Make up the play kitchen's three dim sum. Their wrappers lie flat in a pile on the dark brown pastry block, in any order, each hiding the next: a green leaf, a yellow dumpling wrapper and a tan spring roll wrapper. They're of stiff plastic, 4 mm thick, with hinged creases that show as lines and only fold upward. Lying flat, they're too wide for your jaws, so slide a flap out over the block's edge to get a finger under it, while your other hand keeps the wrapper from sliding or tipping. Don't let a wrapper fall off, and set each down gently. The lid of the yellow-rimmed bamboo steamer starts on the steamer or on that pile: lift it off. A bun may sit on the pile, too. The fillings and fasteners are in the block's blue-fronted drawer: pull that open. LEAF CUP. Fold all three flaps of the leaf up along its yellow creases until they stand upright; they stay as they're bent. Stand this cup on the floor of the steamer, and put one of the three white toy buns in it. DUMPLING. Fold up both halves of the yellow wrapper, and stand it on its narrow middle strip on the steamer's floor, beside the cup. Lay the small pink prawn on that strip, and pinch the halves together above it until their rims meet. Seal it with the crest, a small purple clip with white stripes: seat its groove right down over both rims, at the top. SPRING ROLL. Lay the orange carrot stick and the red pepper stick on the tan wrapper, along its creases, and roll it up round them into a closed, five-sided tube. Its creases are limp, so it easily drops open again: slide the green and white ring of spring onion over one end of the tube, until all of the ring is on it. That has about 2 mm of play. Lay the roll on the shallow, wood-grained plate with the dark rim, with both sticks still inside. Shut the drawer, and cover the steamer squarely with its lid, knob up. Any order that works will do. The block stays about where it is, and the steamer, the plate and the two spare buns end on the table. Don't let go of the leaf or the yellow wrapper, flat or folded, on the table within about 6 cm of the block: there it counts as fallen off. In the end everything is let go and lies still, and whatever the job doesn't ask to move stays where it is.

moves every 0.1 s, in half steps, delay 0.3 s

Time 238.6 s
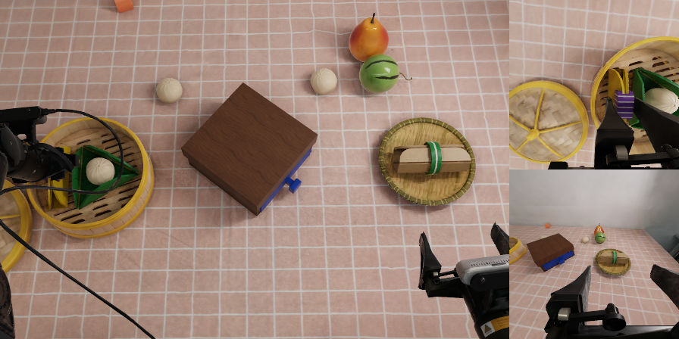C569 R570690297490536593599499511099 L404723338497596527600500508036

R527542486495512498500
R527542488495512498500
R524542489492512497500
R518544492488508497500
R513548494485506496500
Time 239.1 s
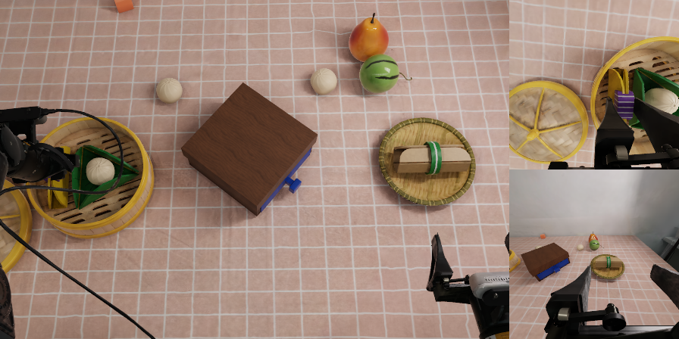C569 R573688295496526596600501504099 L404723338497596527600500508036

R512550497482506495500
R512552497482506495500
R510550498482504495500
R510550498481504497500
R507542497484504498500
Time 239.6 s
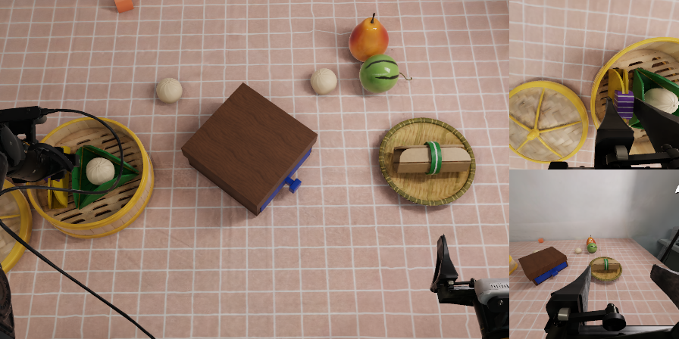C569 R575687295498522597600501502099 L404723338497596527600500508036

R507530497488502497500
R504520498492500497500
R502510499
hold
hold
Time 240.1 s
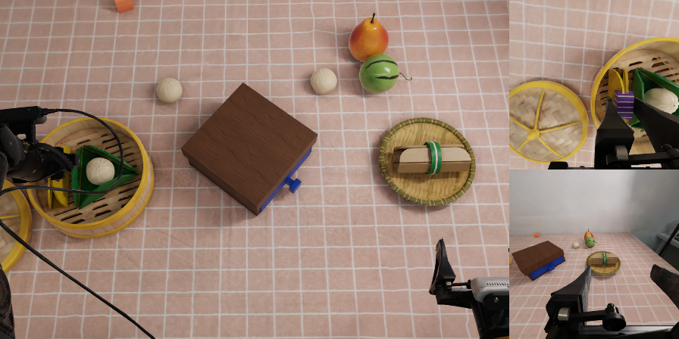C569 R576692294500529596600500500099 L404723338497596527600500508036

hold
hold
L496470500
L493438499502498499500
L470432487504486498500
L447440475504476498500
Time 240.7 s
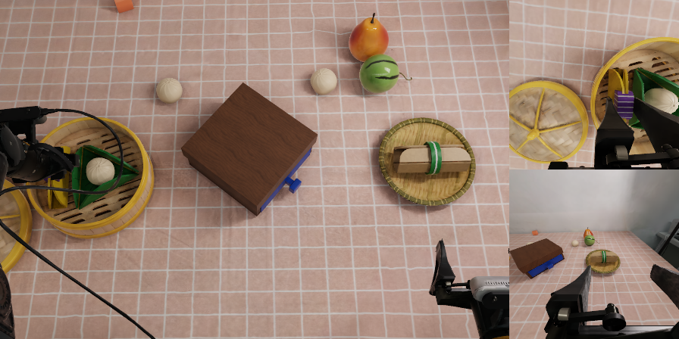C569 R576693294501530595600499500099 L404722338497596527600500508036

L446462472502474499500
L441482470500474500513
L433496466498474501513
L424506462499472503507
L442508467496480502500
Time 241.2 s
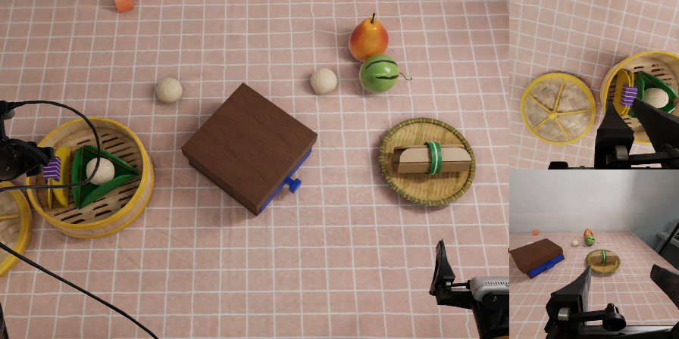C569 R576693294501530595600499500099 L397712335494595530598499521040

L442510469498478501500
L437512467500474500500
L433516462500472500500
L428516462500470500500
L437516467500474500500
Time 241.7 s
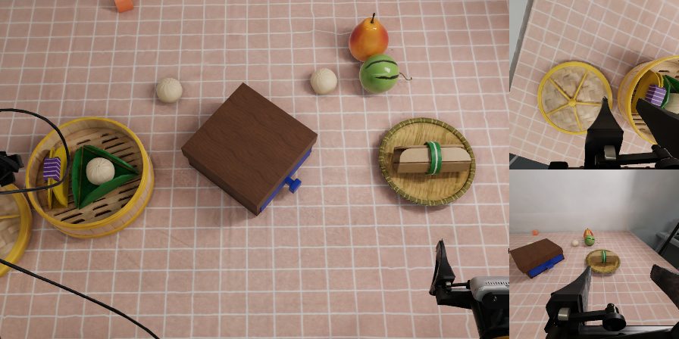C569 R576693294500530595600499500099 L384713329489595528593500538050

L446516472500478500500
L455516476498482501500
L466518482497486499500
L474518485497490499500
L477516488497492499500
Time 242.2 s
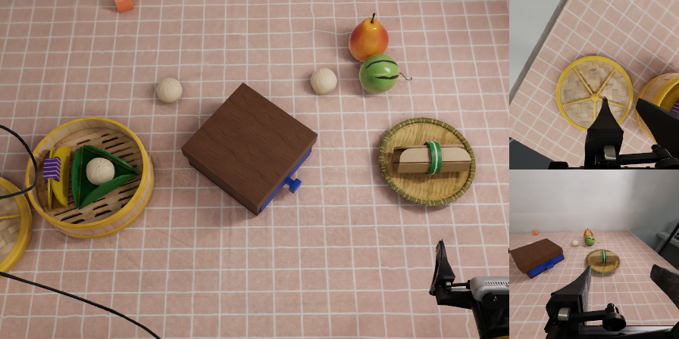C569 R576693294500530595600499500099 L371714321483595527583499555050

L480516489497494499500
L482516488497494499500
L483516490497494499500
L483516490
L484516489496496500500
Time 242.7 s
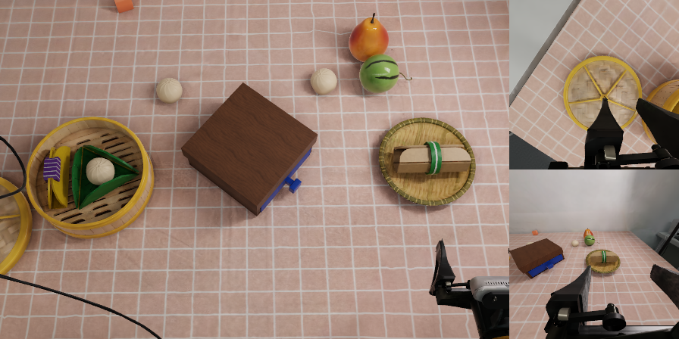C569 R576693294500530595600499500099 L366715319481595526579499561050

L489514494
L494512496
L497512499
L497510499
L497510499
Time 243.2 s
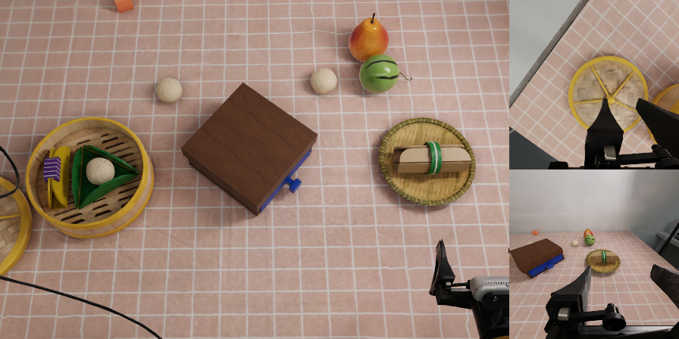C569 R576693294500530595600499500099 L363716317480595525577500563050

L497510499
L498508501
L498504501
hold
hold
hold
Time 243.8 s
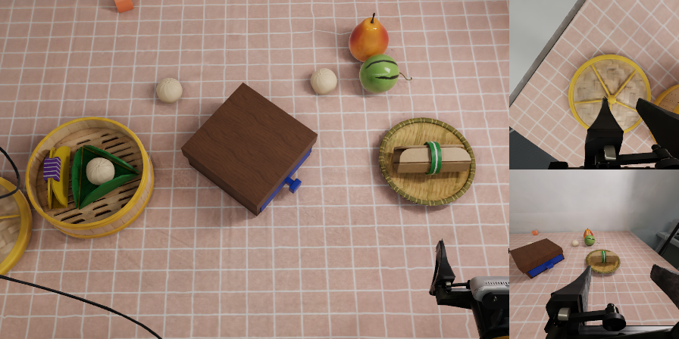C569 R576693294500530595600499500099 L363717317480595524577500563050

L500518496
L501534493503498501500
L503536492
L503538492
L502534495
L503532497
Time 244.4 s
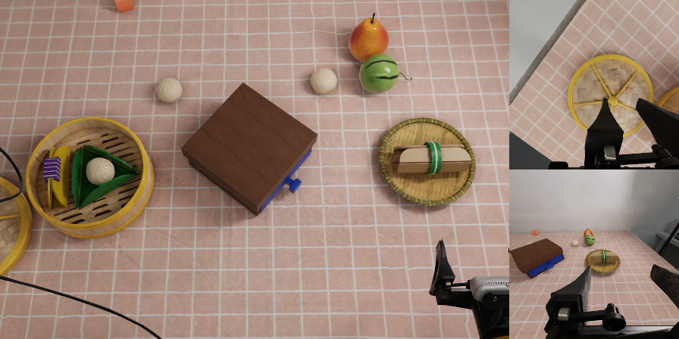C569 R576693294500530595600499500099 L363720317479595524577501564050

L505528498
L505524498
L505518498
L505518498
L506520499
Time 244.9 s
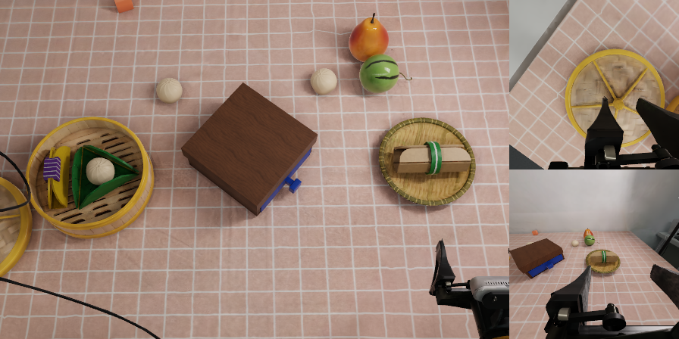C569 R576693294500530595600499500099 L362726316479595524577501564050

L506522499
L507518497
L507512497
L507508497
L505506498498500496495
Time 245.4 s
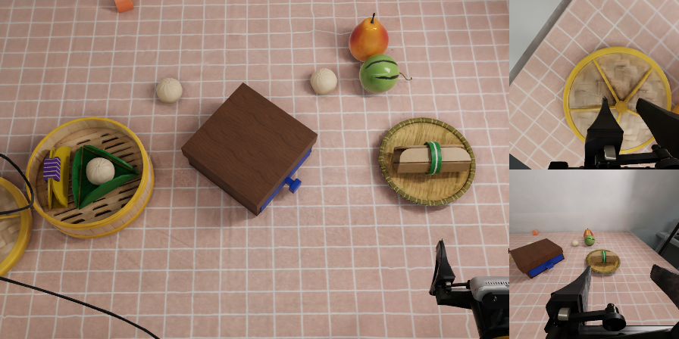C569 R576693294500530595600499500099 L362729316478595524577501564050

L507506497498500496495
L508504499498500496490
L506502499501500497490
L505502498499500498490
L505502496499500498490
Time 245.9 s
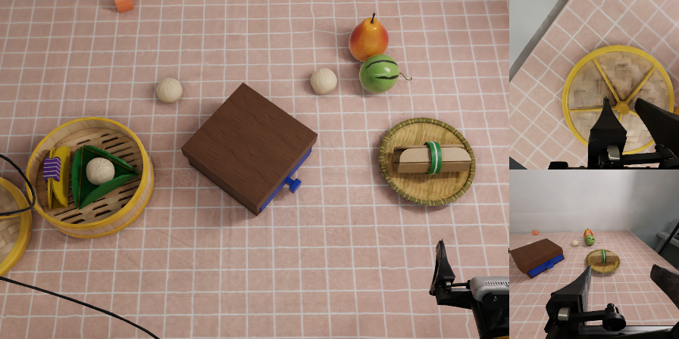C569 R576693294500530595600499500099 L362730316479595524577501564044

L503502497499500498490
L501500497499500498490
L502500499500500500490
L502500499500500500490
L500500500500500500491
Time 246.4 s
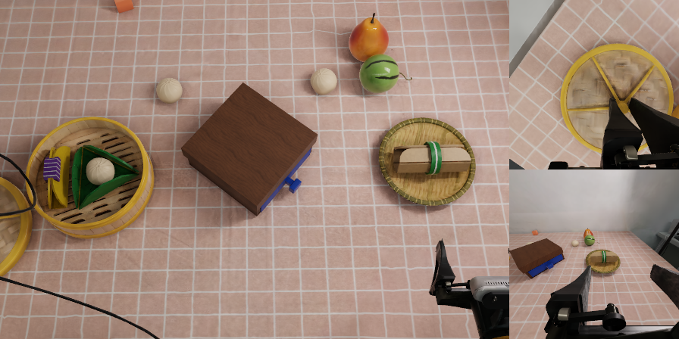C569 R576693294501530595600499500099 L363730316480595524577500564024

L499500498500500500492
L500500500500500500495
L500500500500500500495
L500500500500500500505
hold
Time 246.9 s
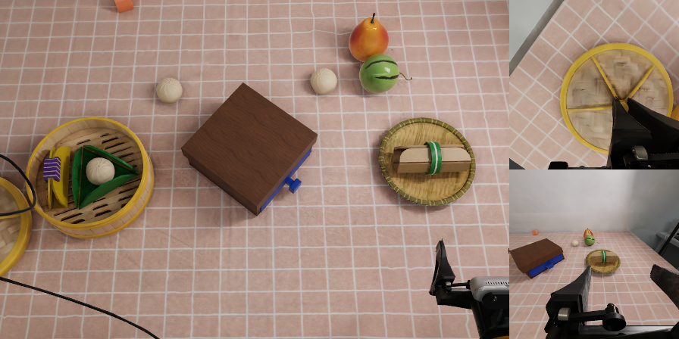C569 R576693294501530595600499500099 L363730316480595524577500564015

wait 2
L498468501
L498436501
L499394503502504504500
L497360508506506508500
L526368524509516509500
L562390536505524507500
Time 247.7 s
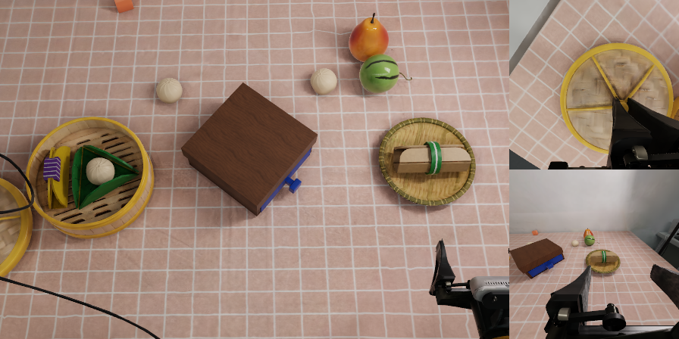C569 R576693294501530595600499500099 L364727315482596522577500564015

L581434540502530504500
L584462541501530502500
L579478539501526502500
L550482528502518504500
L552482527502518504500
